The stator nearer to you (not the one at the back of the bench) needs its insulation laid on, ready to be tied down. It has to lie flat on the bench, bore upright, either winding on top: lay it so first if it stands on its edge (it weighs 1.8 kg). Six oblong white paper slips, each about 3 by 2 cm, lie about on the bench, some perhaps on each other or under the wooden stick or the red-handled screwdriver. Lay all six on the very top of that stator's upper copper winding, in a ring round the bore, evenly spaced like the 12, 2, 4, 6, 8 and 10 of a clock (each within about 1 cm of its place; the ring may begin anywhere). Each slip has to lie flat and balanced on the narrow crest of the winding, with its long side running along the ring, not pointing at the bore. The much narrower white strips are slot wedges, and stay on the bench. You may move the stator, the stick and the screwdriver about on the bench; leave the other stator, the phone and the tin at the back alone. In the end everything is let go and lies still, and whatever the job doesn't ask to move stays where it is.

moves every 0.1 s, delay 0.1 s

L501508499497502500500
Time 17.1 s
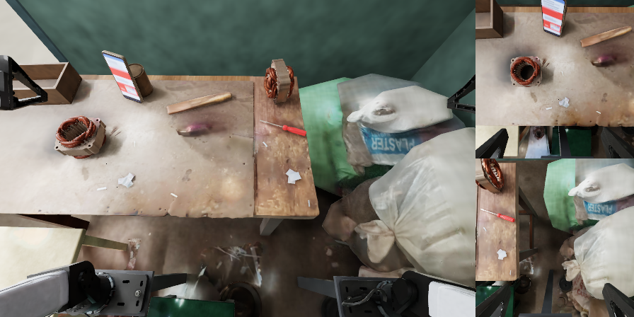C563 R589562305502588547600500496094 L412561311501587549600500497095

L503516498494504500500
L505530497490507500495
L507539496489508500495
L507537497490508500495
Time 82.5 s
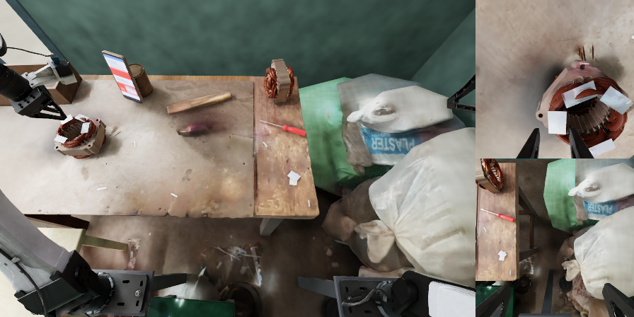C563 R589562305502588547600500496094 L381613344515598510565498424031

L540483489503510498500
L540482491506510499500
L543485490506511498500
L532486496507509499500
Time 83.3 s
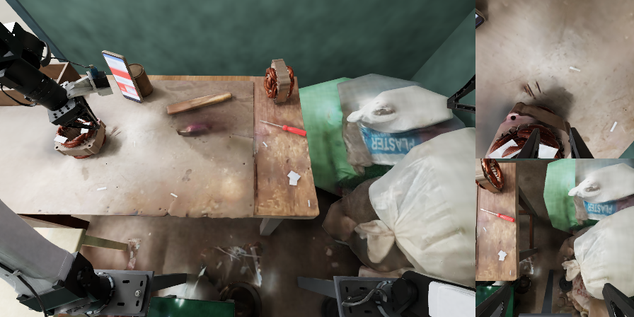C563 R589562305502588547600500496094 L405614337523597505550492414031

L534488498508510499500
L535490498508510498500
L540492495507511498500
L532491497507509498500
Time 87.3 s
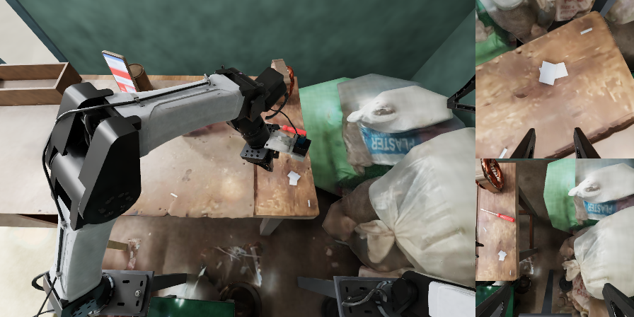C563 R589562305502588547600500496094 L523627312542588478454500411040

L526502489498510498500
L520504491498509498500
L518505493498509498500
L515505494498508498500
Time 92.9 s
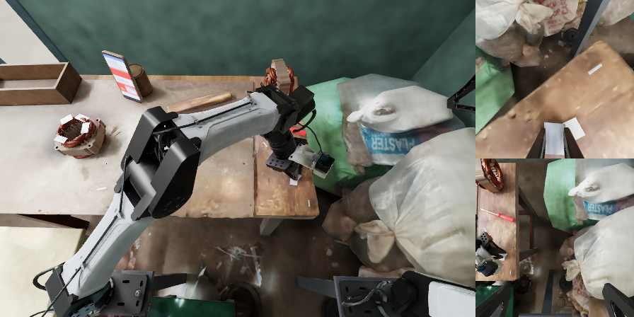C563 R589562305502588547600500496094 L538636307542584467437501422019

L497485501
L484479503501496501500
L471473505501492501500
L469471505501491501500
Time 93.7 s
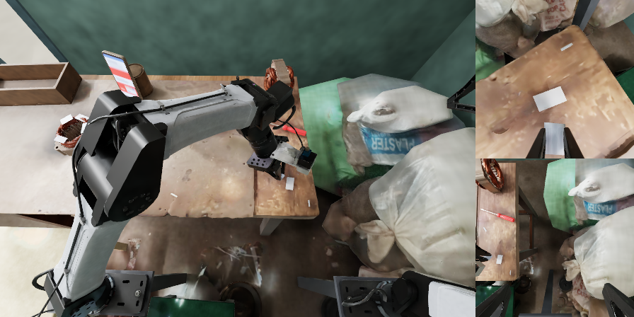C563 R589562305502588547600500496094 L523631306542585467445495417019

L471480516506489497500
L470479516506488497500
L461480514505487498500
L468481515505489498500
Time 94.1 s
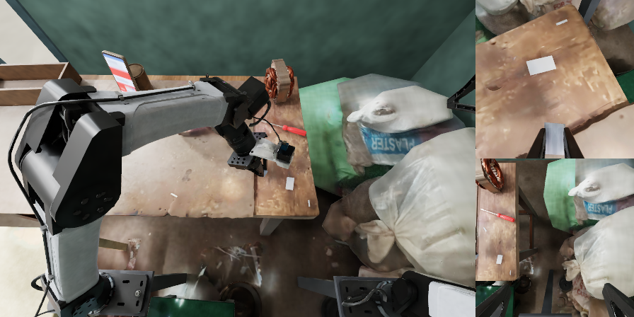C563 R589562305502588547600500496094 L512629307545585472454495411019

L469480516506489498500
L466483514505489498500
L458484512504487499500
L466483513505489499500
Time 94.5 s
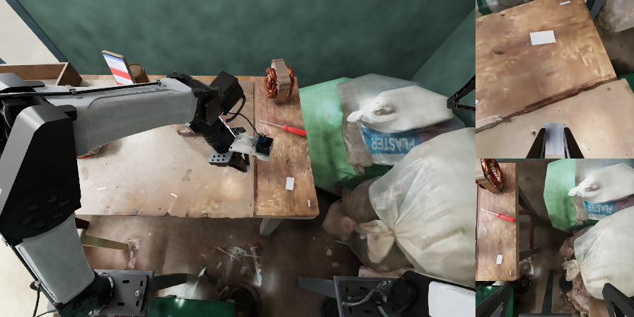C563 R589562305502588547600500496094 L501627310548585478464496407019

L467482513505489499500
L466484511505489499500
L458485510504488500500
L465486511504490500500
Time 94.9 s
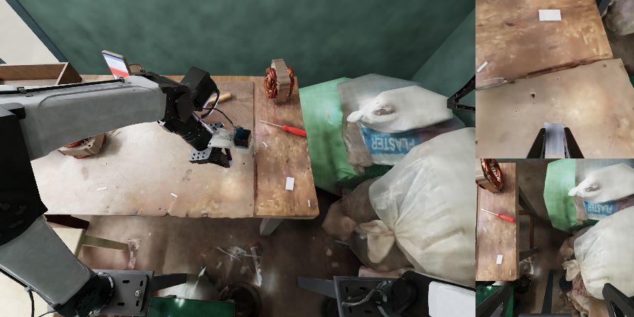C563 R589562305502588547600500496094 L490624312551584484475497403019

L465485511504490500500
L463487508503490500500
L456487505502489500500
L463487505503491500500
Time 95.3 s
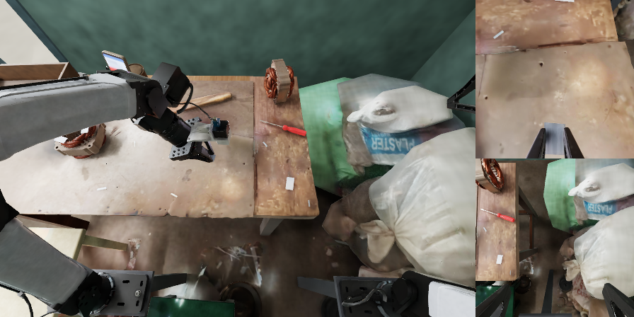C563 R589562305502588547600500496094 L478622316553584490487497401019

L464486504503492500500
L463487502502492500500
L457487502501490501500
L464488501501492501500
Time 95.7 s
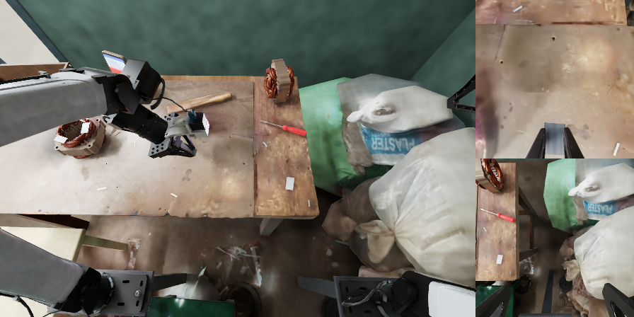C563 R589562305502588547600500496094 L466620319553584497498498400019

L465488500501492500500
L463488499501492500500
L456488499501491500500
L464488499501492500500
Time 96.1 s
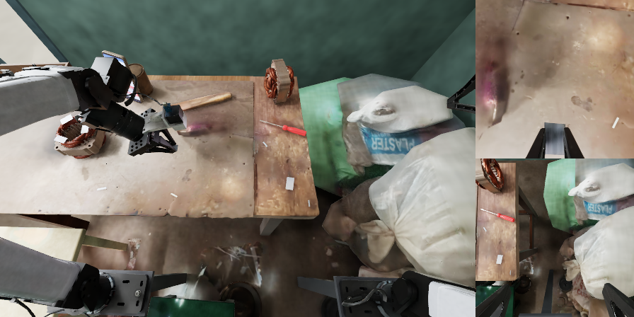C563 R589562305502588547600500496094 L454618321553585503509498400019

L467488498501493500500
L466487498501493500500
L460486500501491500500
L466485501502492500500
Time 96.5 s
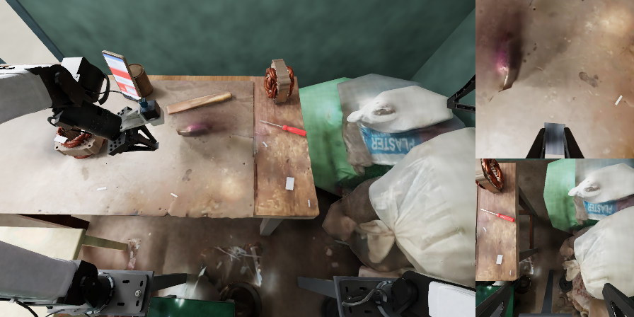C563 R589562305502588547600500496094 L442617322552585507519497402019

L467483502502493500500
L466482503503493500500
L459481505502491500500
L466485503502492500500
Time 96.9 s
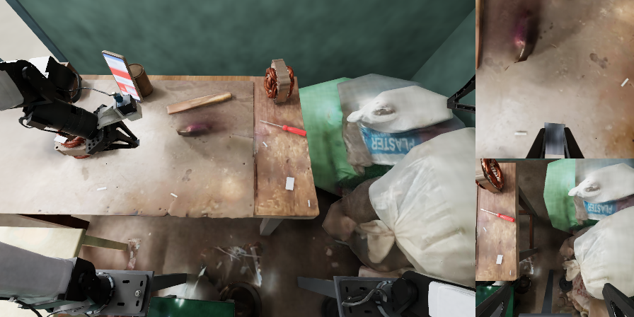C563 R589562305502588547600500496094 L430615324551585513529497404019

L468487502501493500500
L467491501499492499500
L460490503499491499500
L467491502499492500500
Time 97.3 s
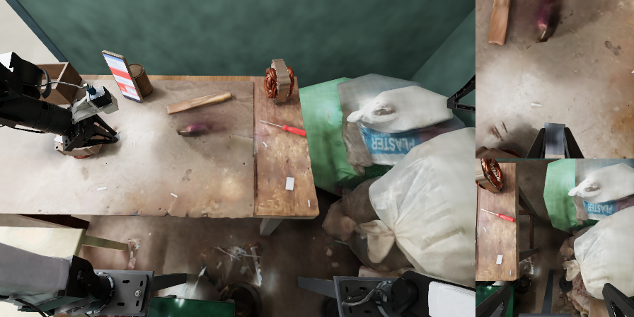C563 R589562305502588547600500496094 L418612326549585520539499408019

L468491501499492500500
L467491501499492499500
L462491503499491499500
L466492501499492500500
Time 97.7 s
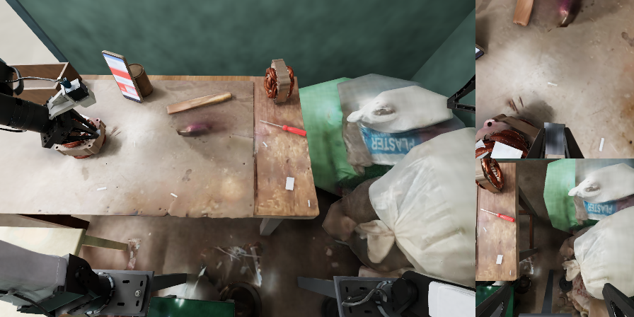C563 R589562305502588547600500496094 L405610329546585525550499413019

L474496500499493499500
L480499499499493499500
L480501499499493499500
L481501500499493500500
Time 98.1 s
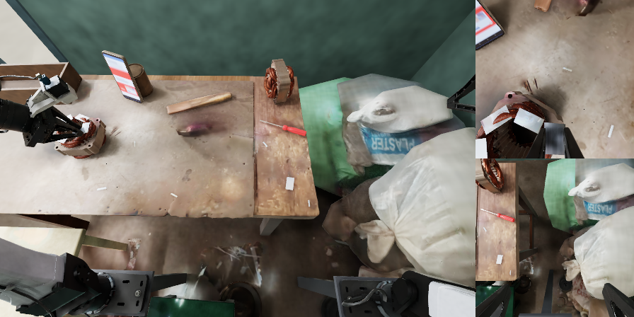C563 R589562305502588547600500496094 L398610329545585528555498417019

L483499502500494500500
L488498503501495501500
L491500503501495501500
L493503502501495501500
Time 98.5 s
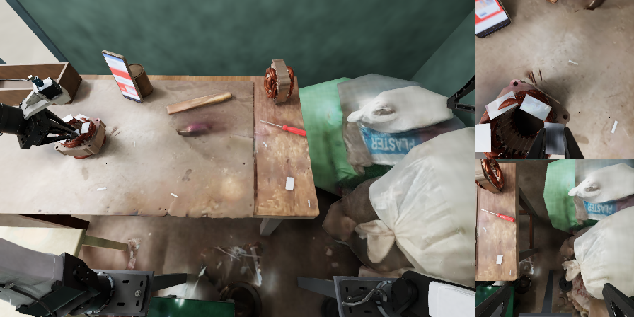C563 R589562305502588547600500496094 L394611329544585529559497419019

L494506501500495500500
L495509499500495500500
L496508499500496500500
L496506499500496500500
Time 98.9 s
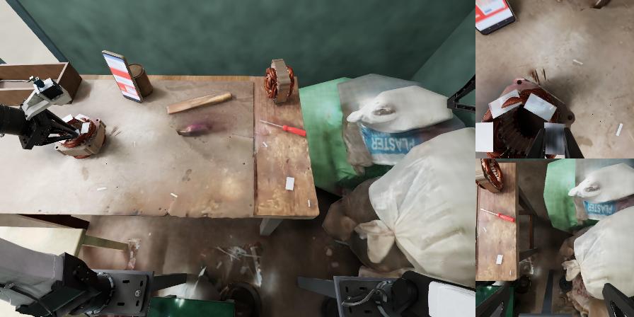C563 R589562305502588547600500496094 L393613330543585531561498421019

L496502499500497500500
L496500499
L497500498
L497500498
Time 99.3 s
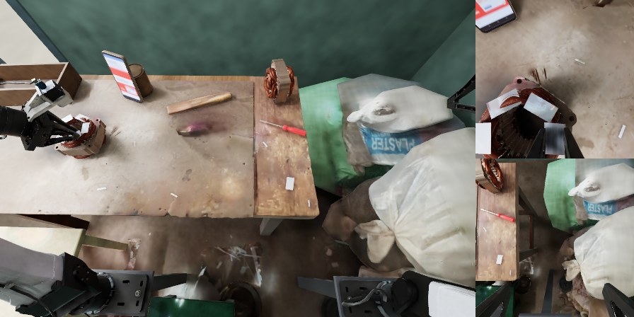C563 R589562305502588547600500496094 L393614330542585531562498421019

L497500498
L497500498
L497500498
L497500498
L498500498
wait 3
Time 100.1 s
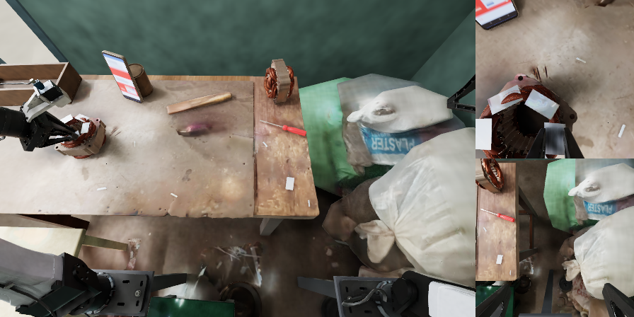C563 R589562305502588547600500496094 L392614330542585532563498422019

hold
hold
hold
hold
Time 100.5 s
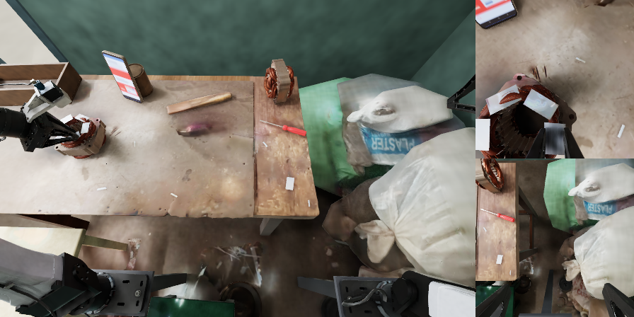C563 R589562305502588547600500496094 L392614329542585531563497422019

hold
L500499500500500501514
L500499500500500501513
L500499500500500501508
hold
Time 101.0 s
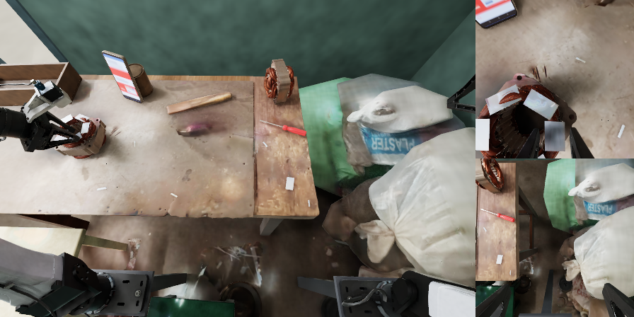C563 R589562305502588547600500496094 L392614329542585532563497422032

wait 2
L500490500
L501482500
L515480497500499501500
L529478495500497502500
L530483493500496501500
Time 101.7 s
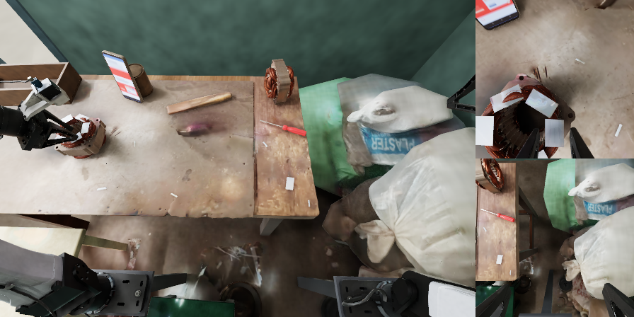C563 R589562305502588547600500496094 L394611329542585532564498423032

L535493493499495501500
L533503495499493501500
L536508494498492502500
L526504499499493502500
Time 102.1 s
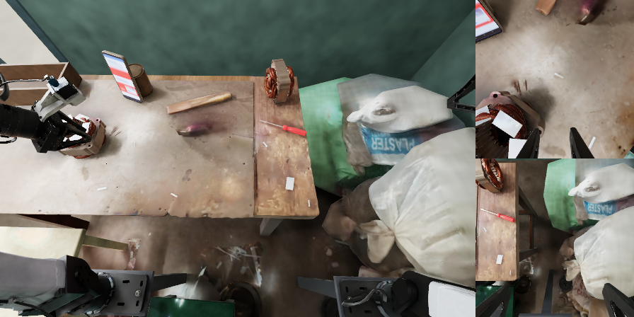C563 R589562305502588547600500496094 L407609325540586532566496425032

L525501503501493503500
L527502503501492503500
L534505498500491503500
L527502500501492502500
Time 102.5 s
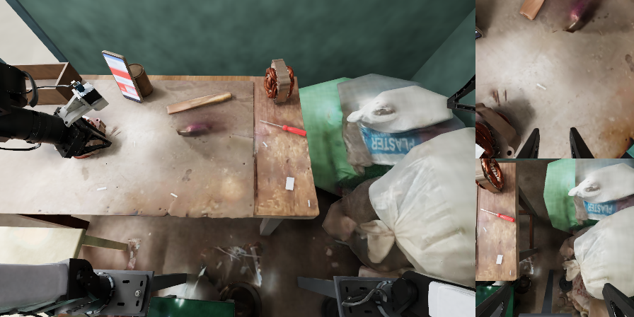C563 R589562305502588547600500496094 L420612322538587531569496428032

L525501502502491502500
L526502503502490502500
L534505501501490503500
L527502502501492502500
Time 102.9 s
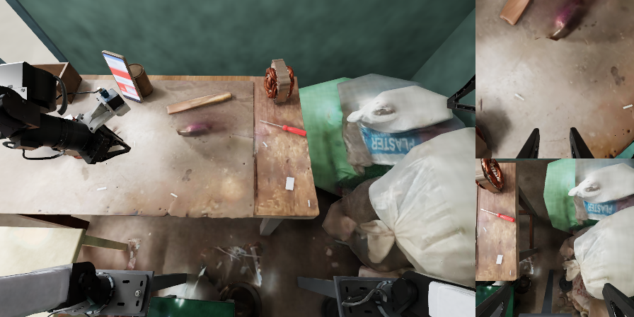C563 R589562305502588547600500496094 L430613319535588532572496431032

L525501504502490502500
L526502504502489502500
L533504502502489503500
L526501503502491502500
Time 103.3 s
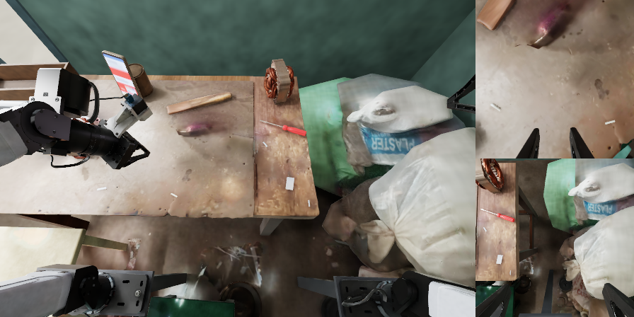C563 R589562305502588547600500496094 L441615317532589532575496434032

L524501505503490502505
L527501505503489502505
L535502503503489502500
L528501504503491501500
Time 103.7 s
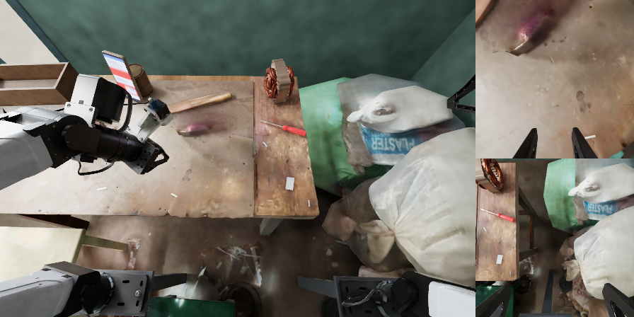C563 R589562305502588547600500496094 L452616314529590532578497438036

L525503506502489501500
L528506505501488502500
L536508503501489502500
L530503505502491501500
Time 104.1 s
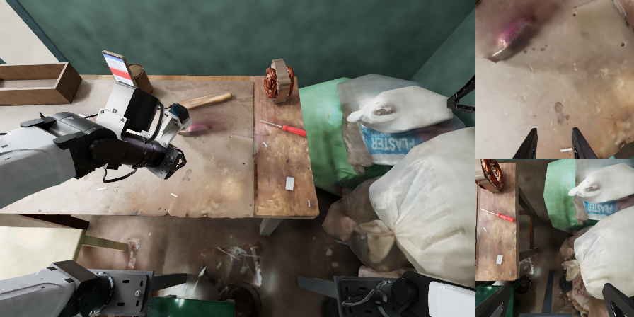C563 R589562305502588547600500496094 L463618311526591532581497442036

L530498510504489501500
L533496512505488500500
L542498510505489501500
L534499509504491500500
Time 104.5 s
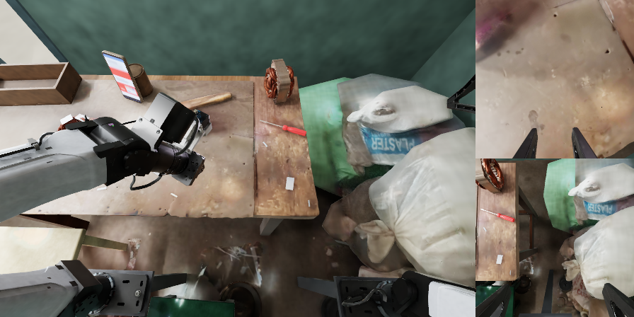C563 R589562305502588547600500496094 L473621308522592532584498446036

L532499510504490500500
L534499509504489500500
L542500507504489501500
L534501505503492501500
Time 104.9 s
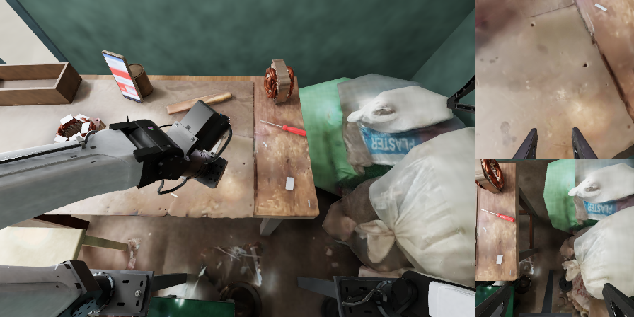C563 R589562305502588547600500496094 L485622307520592533587498451036

L531502504502491501500
L531503503502490502500
L539504503502490502500
L532504501502492502500
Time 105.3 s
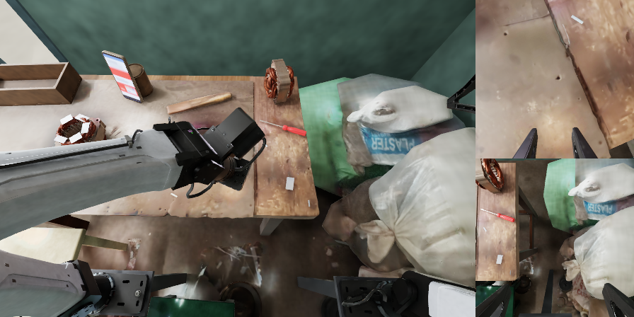C563 R589562305502588547600500496094 L499623306518592534590498456036

L530505500502491502505
L530505501501491503505
L537507501501490503500
L529506501502492503500
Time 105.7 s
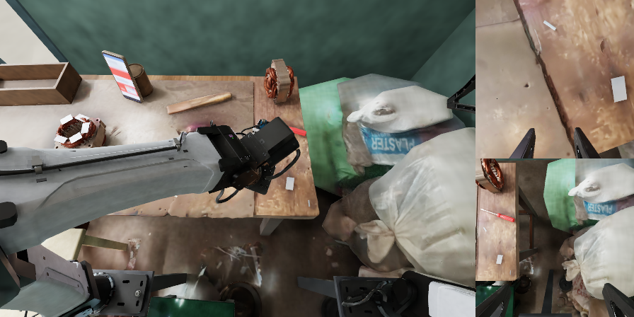C563 R589562305502588547600500496094 L509624304517593534592498461040

L528507498502492504500
L529508499501492504500
L535508500501492504500
L526509501502492504500
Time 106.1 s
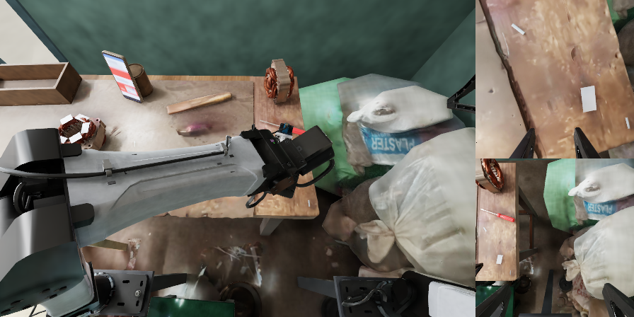C563 R589562305502588547600500496094 L521625302515593534594497466040

L518512498501493505500
L513515499501493505500
L512516502502493505500
L510516503502494504500
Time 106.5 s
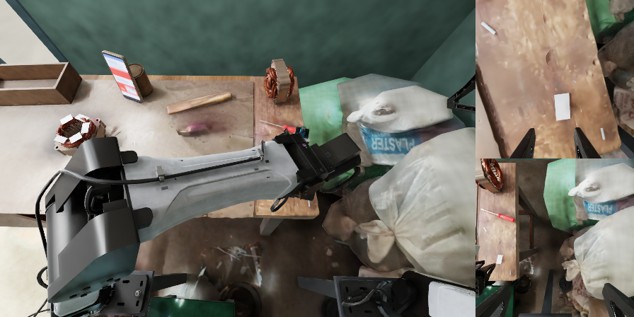C563 R589562305502588547600500496094 L529628300513593533596497471040

L508513502502495504500
L506510503503496504500
L503510504503497504500
L500512504503498504500
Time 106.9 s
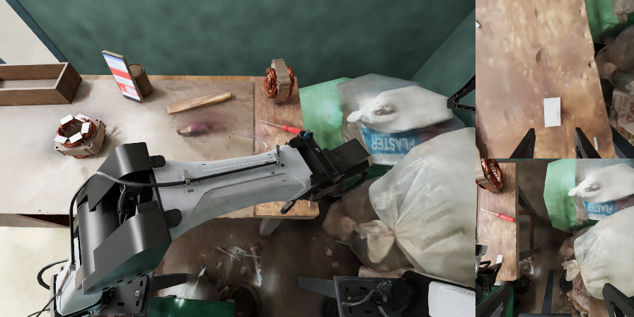C563 R589562305502588547600500496094 L532630300511594533597497475040

L499514504503498504500
L499516505503498504500
L499516505503498504500
L500514505503498503500
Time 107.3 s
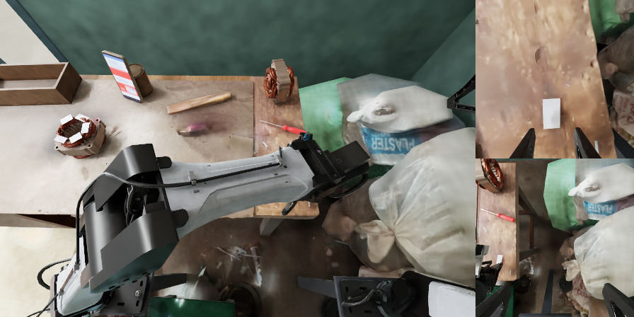C563 R589562305502588547600500496094 L532632299510594532597498476040

L500511505504499503500
L500509505504499503500
L500509505504499503500
L500509505504499503500
L500509505503500503500
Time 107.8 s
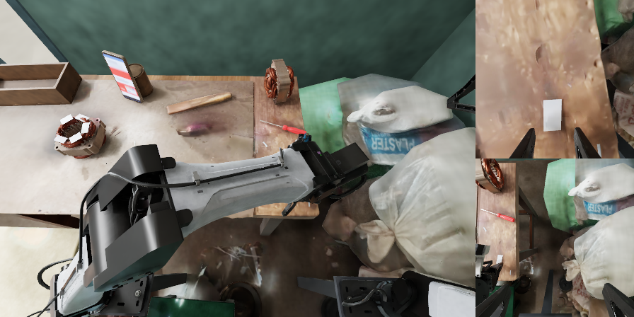C563 R589562305502588547600500496094 L532633299509594532597498477040

L500508505503500503500
L500509505503500503500
L500509505503500503500
L500509505503500503500
L500509505503500503500
L500509505503500503500
L501507505503500502500
L502502504503500501500
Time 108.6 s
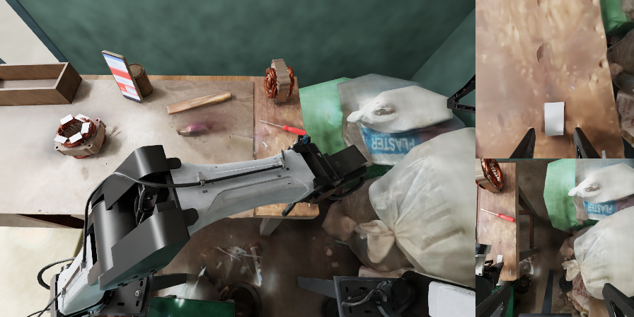C563 R589562305502588547600500496094 L532635300507594533597501477040

L503497503
L503495502
L503496502
L503496502
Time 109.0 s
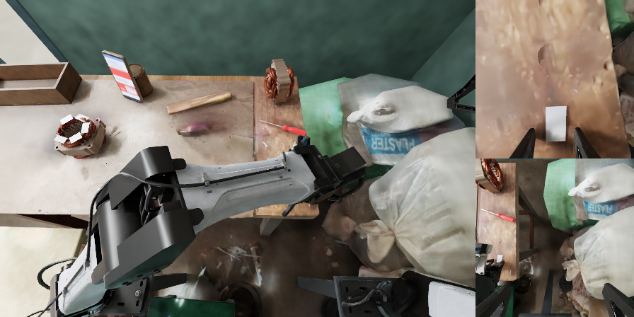C563 R589562305502588547600500496094 L532636300506594534597502477040

L503496501
L503497501
L503497501
L502497501
L502497501
L502497501
L502497501
L502499501501500499495
L502502501501500499495
L502505501501500499495
L500508500
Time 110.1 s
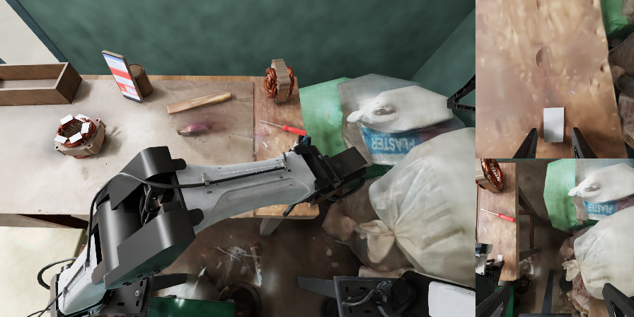C563 R589562305502588547600500496094 L532636301507593535597501477036

L499508499
L497509498
L496508498499500502495
L495508498499500502495
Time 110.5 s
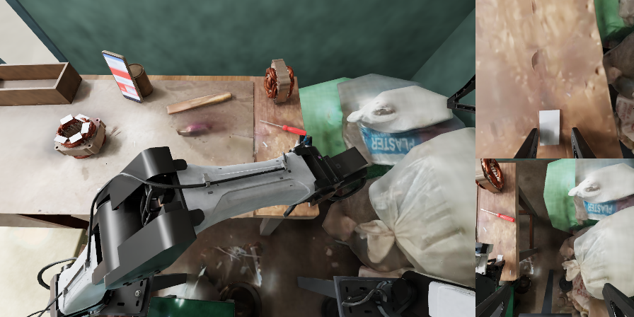C563 R589562305502588547600500496094 L533636301509593536597500477033

L495507498499500502495
L495507498499500502495
L495507498499500502495
L495507498499500502495
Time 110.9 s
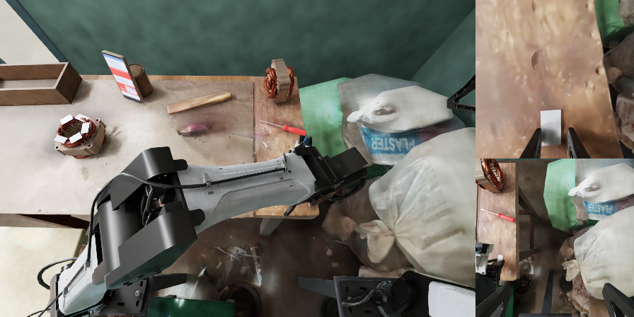C563 R589562305502588547600500496094 L533636301509593536597500477027

L495507498499500502495
L495506499499500502495
L496506498499500502495
L497506498499500502495
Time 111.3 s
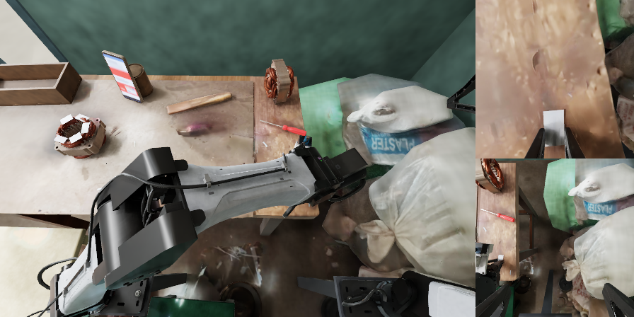C563 R589562305502588547600500496094 L533636301508593537597500477020

L497506497498500501495
L498505498498500501495
L498506498498500501495
L498506498498500501508
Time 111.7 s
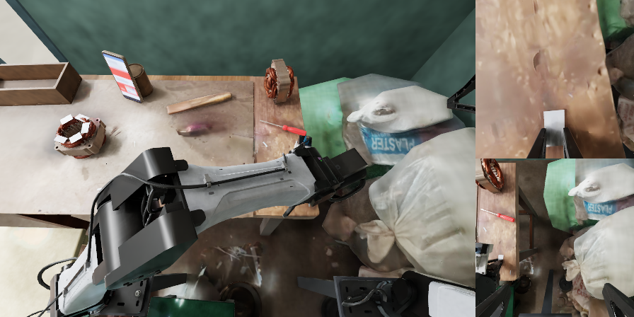C563 R589562305502588547600500496094 L533636301508593537597501477018

L497497498
L497489498
L484482500498499501500
L471475502498497501500
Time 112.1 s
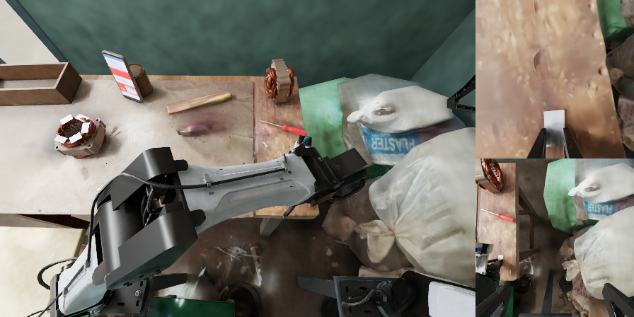C563 R589562305502588547600500496094 L533636301508593537597501477018

L468473502499497500500
L462471507499496499500
L463471511500496497500
L460473511500496496500
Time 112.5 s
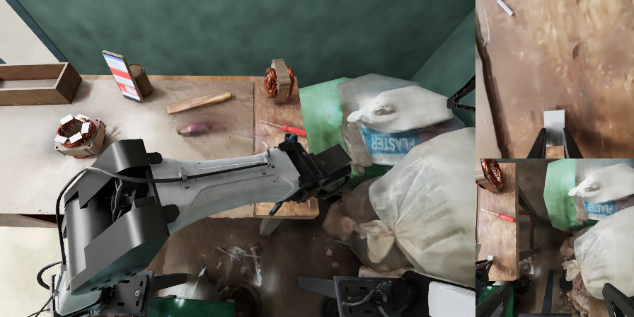C563 R589562305502588547600500496094 L522634301502594535598505481018

L472476509501497495500
L474476509501497494500
L473477509501498494500
L465477510501497495500
